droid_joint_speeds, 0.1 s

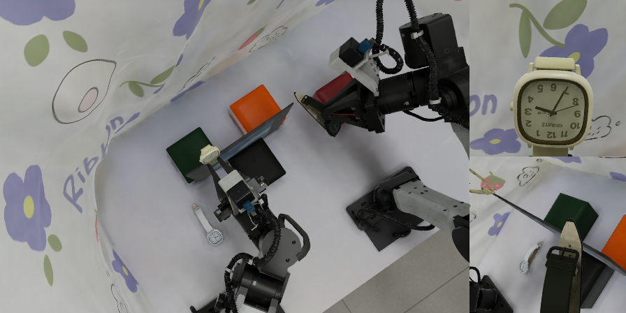R joints -10 71 85 -81 -53 -22, 247 -137 322, 37 75 -55, 52 -66 -54, 13. L joints -54 55 41 11 -57 -2, 282 81 326, 100 5 -2, 5 -100 -1, 15. Camera 210 83 977, 9 -6 -99, -56 -83 0

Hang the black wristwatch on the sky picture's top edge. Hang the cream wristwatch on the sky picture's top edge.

[0.00, 0.01, 0.00, 0.00, 0.00, 0.00, 0.91, 0.02, 0.03, -0.08, 0.10, 0.02, 0.00, 0.89]
